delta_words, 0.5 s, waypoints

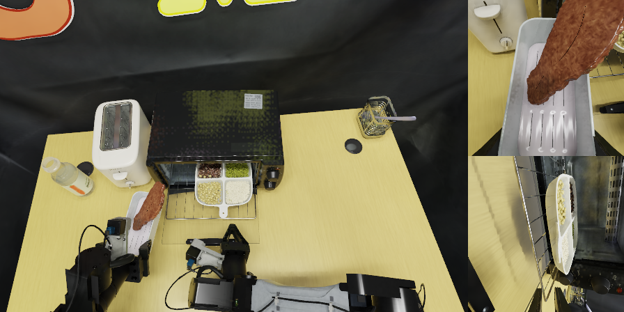R -15 740 145, -5 39 92, 14 -91 39, 14. L -253 698 106, 8 70 71, 99 -1 -10, 72. Camera 835, -1 90 44, 100 1 0

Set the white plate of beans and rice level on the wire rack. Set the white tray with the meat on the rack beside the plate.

R right 35 down 20 near 3 tipnear 11 ccw 13 tipright 1 close 3 L right 54 down 7 away 4 tipnear 1 ccw 8 tipright 1 close 14
